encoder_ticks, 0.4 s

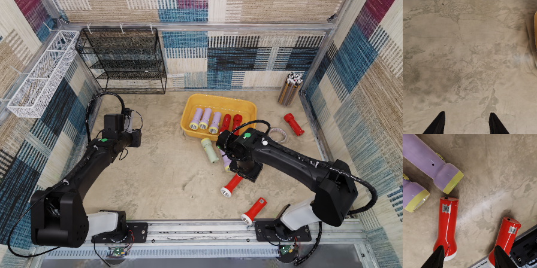R joints 46 83 66 -77 13 80, 184 -174 123, 10 -21 -97, -56 -82 12, 52. L joints -4 71 46 -20 0 0, 356 277 141, 70 -6 -71, -9 -100 0, 47. Camera -158 -4 892, 56 0 -83, -1 -100 -1
2571,2991,2800,1171,2198,2956,52,2000,2859,2577,1822,2053,2050,47

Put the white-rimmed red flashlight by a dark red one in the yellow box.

2759,2881,2645,1115,2140,3291,52,2000,2859,2577,1822,2053,2050,46
